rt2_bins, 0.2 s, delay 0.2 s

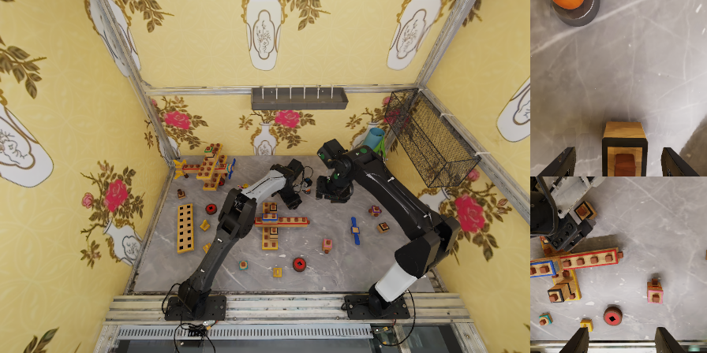R 295 -143 245, 18 12 -98, -16 -98 -15, 47. L 423 -49 36, 13 -23 -96, -89 -45 -1, 64. Camera -141 58 882, 65 1 -76, 0 -100 -2

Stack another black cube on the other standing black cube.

0 128 128 128 128 128 128 119 128 128 129 128 128 128 76
